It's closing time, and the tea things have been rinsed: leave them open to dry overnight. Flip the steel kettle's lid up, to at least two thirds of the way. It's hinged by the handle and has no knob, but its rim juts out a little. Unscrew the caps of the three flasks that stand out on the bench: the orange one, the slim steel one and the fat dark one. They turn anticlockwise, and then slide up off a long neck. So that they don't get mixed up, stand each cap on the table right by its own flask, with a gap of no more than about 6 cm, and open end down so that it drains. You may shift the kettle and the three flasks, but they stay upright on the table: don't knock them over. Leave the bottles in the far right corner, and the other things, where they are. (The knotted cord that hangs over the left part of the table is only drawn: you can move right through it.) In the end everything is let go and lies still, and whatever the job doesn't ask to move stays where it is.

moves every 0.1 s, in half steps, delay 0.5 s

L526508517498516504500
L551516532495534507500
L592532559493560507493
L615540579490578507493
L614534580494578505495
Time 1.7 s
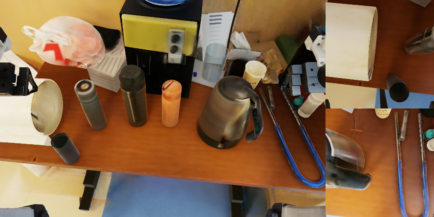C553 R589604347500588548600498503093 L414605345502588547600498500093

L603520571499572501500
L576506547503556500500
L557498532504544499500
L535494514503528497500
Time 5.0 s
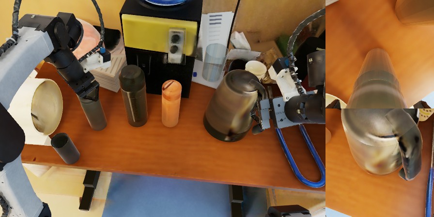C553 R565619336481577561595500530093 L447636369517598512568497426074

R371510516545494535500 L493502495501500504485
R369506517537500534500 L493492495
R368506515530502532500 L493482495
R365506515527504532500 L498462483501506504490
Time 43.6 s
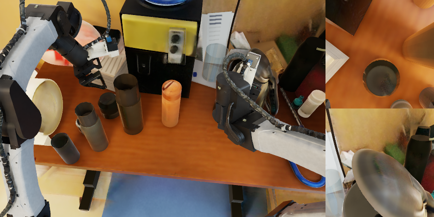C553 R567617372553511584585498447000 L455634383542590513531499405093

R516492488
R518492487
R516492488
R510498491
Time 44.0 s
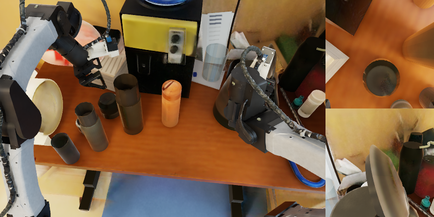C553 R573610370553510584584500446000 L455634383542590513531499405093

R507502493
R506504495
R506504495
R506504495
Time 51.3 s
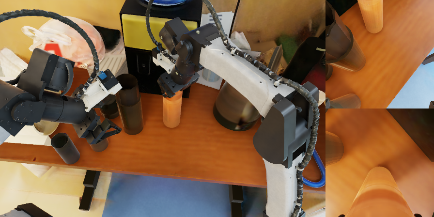C553 R510635371481595527580499560061 L475622329555574540558500419093

R532478473513592505490 L581562526547424454500
R531490480513592502490 L573554536552424450500
R530494483511592500490 L565542544558428444500
R528502483511592498490 L559532546560432445500
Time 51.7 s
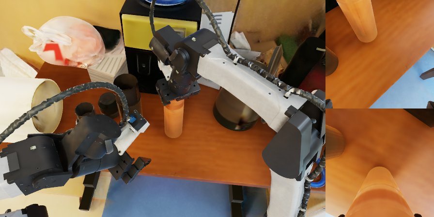C553 R512633359491595529593498536061 L489635318552568552568504427089

R525512488509580498490 L543516547555442447500
R523516495510566496490 L533500545547450451500
R520508501511544498490 L528472539537464455500
R520502504512528495490 L521464535527474462500
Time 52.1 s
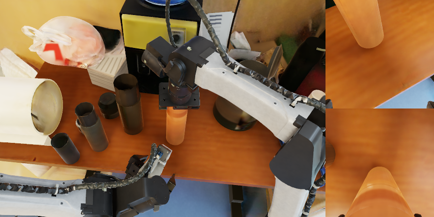C553 R515632352504595532600499491061 L504658317536552578586514451088

R518500502509516495490 L506464524518482472500
R515498505509508495490 L499470517512486484500
R514496503507506493490 L495476515509488489500
R515498502506504492490 L494482514507490493500
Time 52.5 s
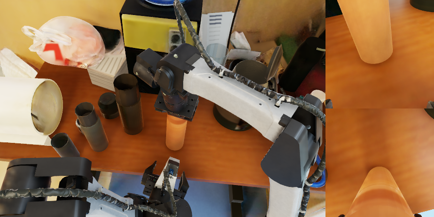C553 R515637350513595529592499462061 L510669322524532592595513471088

R517498504505504493490 L492486512507490496500
R517496504505504493490 L491486511506492497500
R517498504505504493490 L493490510504492499500
R515496502505504493490 L494494505
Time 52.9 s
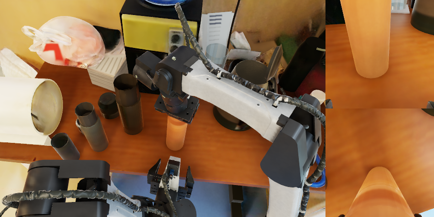C553 R516638350515594530589500455061 L513666324523523595597503476088

R515496502505504493490 L497496503
R515496502505502493490
R514496503505502493490
R513496502503502494490
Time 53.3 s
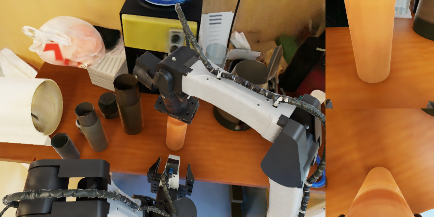C553 R516638350515594530589500455061 L512665325520520596598501479088

R508496500
R508496500
R508496500
R507498499
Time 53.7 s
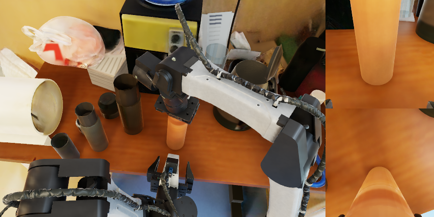C553 R516638350516594531589500454061 L512664325519519596598501481088

R504498499
R503498497
R503498497
R503498497
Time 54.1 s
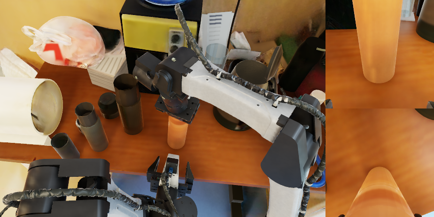C553 R517638351517593532588500453061 L511664325518520596598502481088

R503498497
hold
hold
hold
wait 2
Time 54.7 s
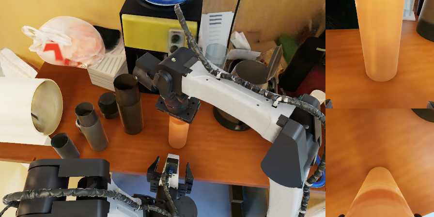C553 R517638351518593532588499453061 L511664325518520596598502481088

hold
R500502497 L505500512504502499500
R500506497 L506502524507502499500
R500504497 L512506551513502499500
R500504497 L514512571517502501500
R499504499 L522508589520504498500
R499504499 L531494593522506494500
R499504499 L539480587522508491500
R499504499 L535478577523510493500
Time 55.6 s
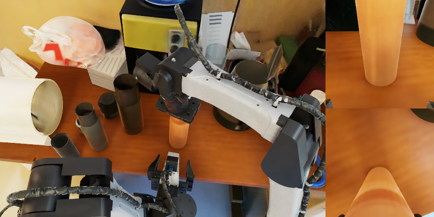C553 R517638351518593532588499453061 L512664329518517597598500482088

R500504500 L529484552517512495500
R500504500 L521492535511510500500
R499504499 L515494513507510502500
R499504499 L514496503504508502500
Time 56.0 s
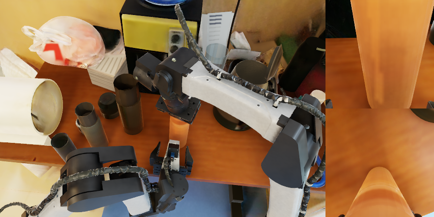C553 R517638351518593532588499453061 L513668345514510598599502485088

R499504499 L509504498503508503460
R499504499 L506506497503506503460
R499504499 L506506497503506503473
R500504500 L501506499503502503483
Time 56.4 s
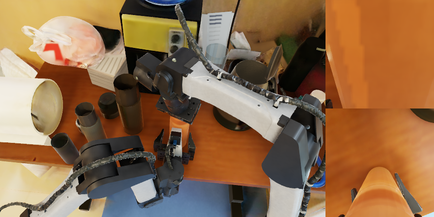C553 R517638351518593532588499453061 L516666353516503599599500484088

R500504500 L500506497503502503483
R500504500 L501506499500502503483
R499504499500486500490 L501508499
R499504499500472500490 L501508499
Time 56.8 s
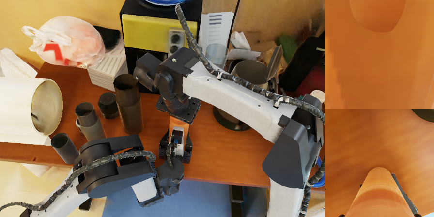C553 R517638351518593533588500453061 L517666353518502598598500482060

R497504500499448499490 L500508500
R493504501497430497490 L499508499
R490504501497410497490 L499508499
R489504502497396497490 L499508499
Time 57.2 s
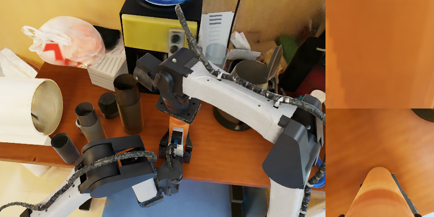C553 R517638350517593533588500453061 L517666353518501598598500482060

R487504501497388497490 L497508500
R487502501496384496490 L497508500
R486502499497384497490 L497508500
R487500498497384497490 L494508500
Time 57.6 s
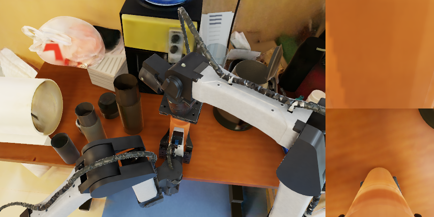C553 R518637350508592537597501477061 L517665353519501598598502481060

R489498497499384499490 L496508498
R489496497499386499490 L496508498
R490496495499398501490 L496508498
R492494494500410503490 L496508498
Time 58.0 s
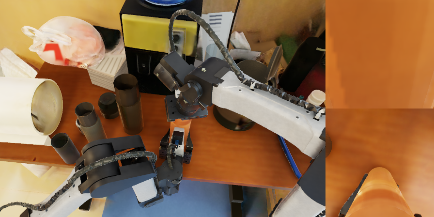C553 R517637350492593537598500522061 L518665353520501598598501480060

R492484497500436503490 L496508498
R492472497499460501490 L496508498
R493450498499478501490 L496506498
R494432500500490503490 L496508498
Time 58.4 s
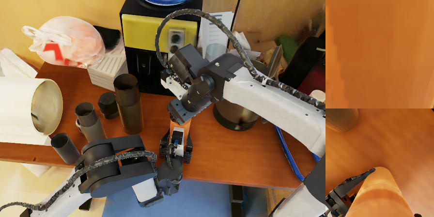C553 R516638351474593525569499573061 L518666353520501598598500480060

R496422501498494504490 L494506500
R496420501 L494506500
R496436501 L496506498
R499452499 L494506500
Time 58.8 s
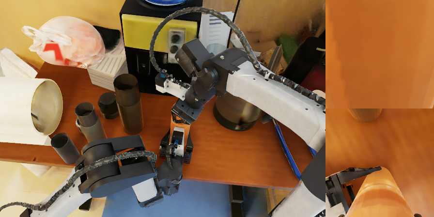C553 R516635350470594519549498587061 L518666353521501598598500479060

R496470501 L494506500
R490480507 L496506498
R485486511502498509490 L496506498
R482486513504498510490 L496506498
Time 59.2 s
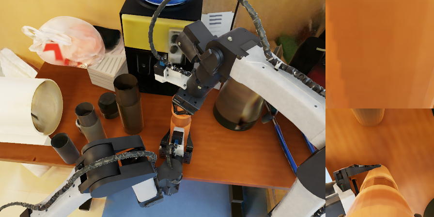C553 R517623350470594518547498588061 L518666353521501598598500479060

R481484518507498510490 L496506498
R479484516507498510490 L496506498
R482486513505498509490 L496506498
R486492508502498509490 L496506498
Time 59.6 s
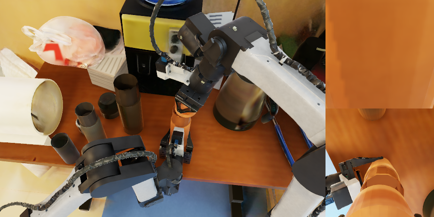C553 R518622348472595515547500588061 L518666353521501598598500479060

R491496505 L494506500
R494498503 L494506500
L496506498
L496506498
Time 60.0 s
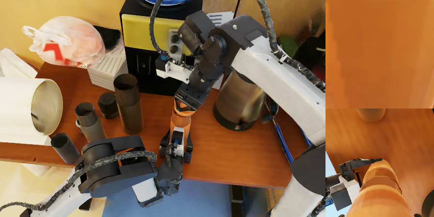C553 R517620349471594516547499588061 L518666353521501598598500479060

L496506498
L496506498
R516498518 L496506498
R531498534 L496506498
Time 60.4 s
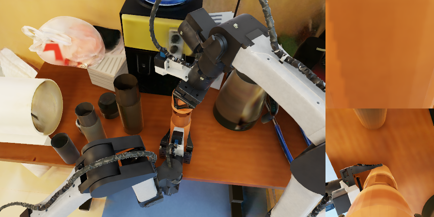C553 R516620350468593517547500588061 L518666353521501598598500479060

R559504565501488501490 L496506498
R580514581501476501490 L496506498
R576552574499460499490 L496506498
R561588558495448494490 L496506498
R529622522495434494490 L496506498
R506640503496424496490 L496506498
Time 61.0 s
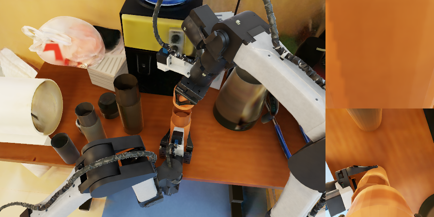C553 R520619356467592518547500588061 L518666353521501598598500479060

R493648490497424500490 L496506498
R489642494503430503490 L496506498
R490628495504448504490 L496506498
R494614497504464504490 L496506498
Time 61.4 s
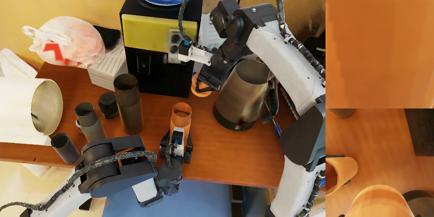C553 R532627369466593514536499593061 L518666353521501598598500479060

R496594498504478504490 L496506498
R497582500503488506490 L496506498
R497564497501494504490 L496506498
R500548494 L496506498
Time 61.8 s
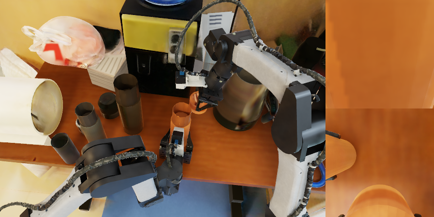C553 R532653369466594497499502600061 L518666353521501598598500479060

R500534492 L496506498
R500526489 L494506500
R502522485493500501490 L496506498
R504518480492500500490 L496506498
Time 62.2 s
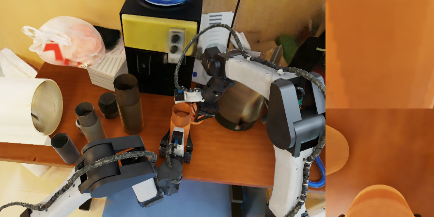C553 R531667369465594497490499600061 L518666353521501598598500479060

R505518476489500500490 L496506498
R505516476489500500490 L496506498
R507516475487500498490 L496506498
R507514478490500498490 L496504498
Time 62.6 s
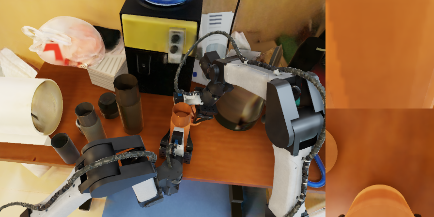C553 R531669371464593500490496599061 L518666353521501598598500479060

R505510482490500498490 L496504498
R505504487494500500490 L496504498
R502500493 L496504498
L496504498
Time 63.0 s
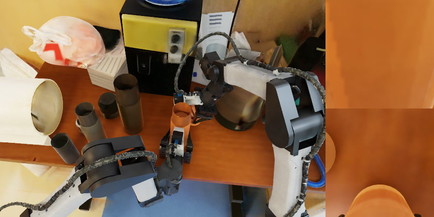C553 R531670371463593500490496599061 L518666353521501598598500479060

L496504498
L496506498
R499496501 L496504498
L496504498
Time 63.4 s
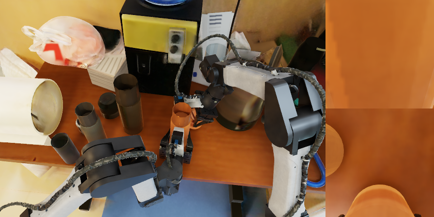C553 R531671369464593496490500599061 L518666353521501598598500479060

R499500501 L496504498
R499504501 L496504498
R499504501501500499523 L496506498500498503527
R500504503501500499523 L496504498500498503527
R498502504503500500518 L496502498501498501520
R498502504 L503484500503500494500
R498502504 L506480500506500492500
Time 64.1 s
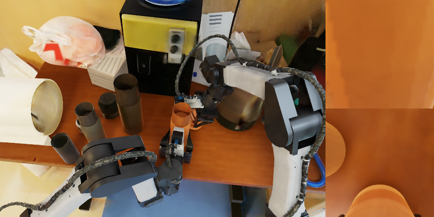C553 R531672368464593495490501599061 L518666353521501598598500479060

R498500507 L507480502506500492500
R501476507 L504478483502500493500
R503456506 L499480466497500494500
R505410506 L490474433489500500500
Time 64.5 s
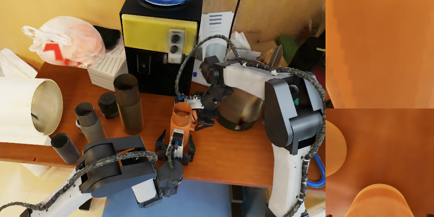C553 R532672368464593495490502599083 L516669353519505598598505481085

R507368507 L486460405482502501500
R508340503 L487446412479500498500
R510330493 L487448430476496498500
R512354481 L481470452473494503500
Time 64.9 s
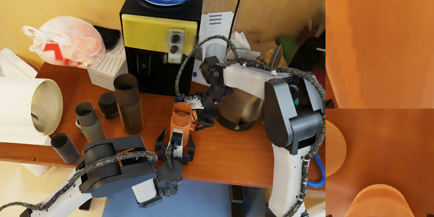C553 R532672367464593494490502599083 L516669352518504598598504482085

R513384472493500498500 L472488461471494513500
R514432468490500495500 L472490461470494514500
R513462472490500495500 L479482457470496514500
R511486479492500497500 L482478462474496510500
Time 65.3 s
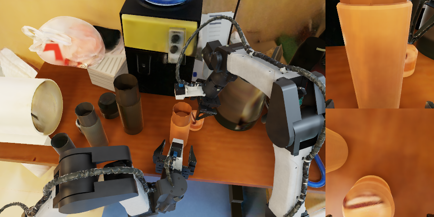C553 R531656371463593497490499599083 L516662338522511597597501478085

R509490486 L482480468477498510500
R506490495 L481494479483498511500
R506490497 L485498487488500508500
R504490499 L491496490493500504500
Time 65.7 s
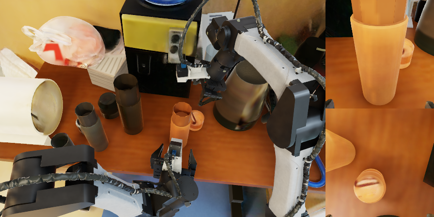C553 R531639371463593498489498599083 L514657331520526595598500480085

R503492500 L496490493
R500494500 L500484494
R500496500 L503482494
L504480496
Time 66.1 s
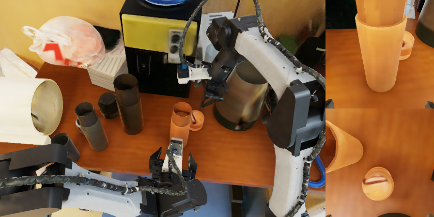C553 R532639369464593495489501599083 L512656328517534592598502481085

L506486497
L504492499
hold
hold
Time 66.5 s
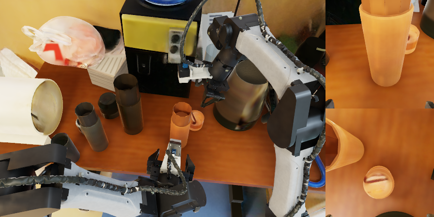C553 R532639369464593495489501599083 L511657328516536592598504481085

hold
hold
hold
hold
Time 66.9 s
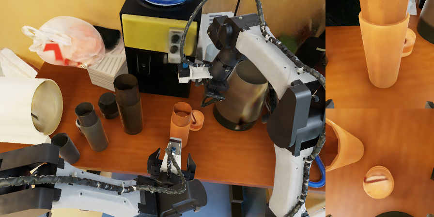C553 R532638369464593495489501599083 L512654327517536592598502481085

hold
hold
hold
hold
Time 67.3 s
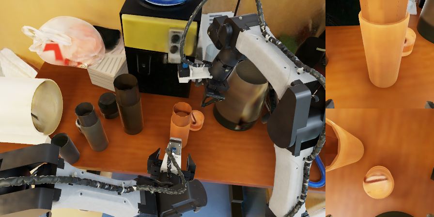C553 R532638369464593495489501599083 L512654327517536592598502481085

hold
hold
hold
hold
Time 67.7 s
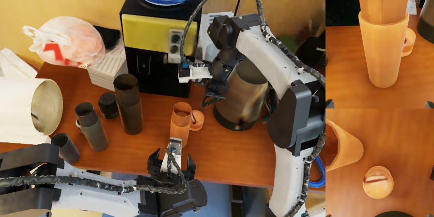C553 R532638369464593495489501599083 L512654327517536592598502481085

done
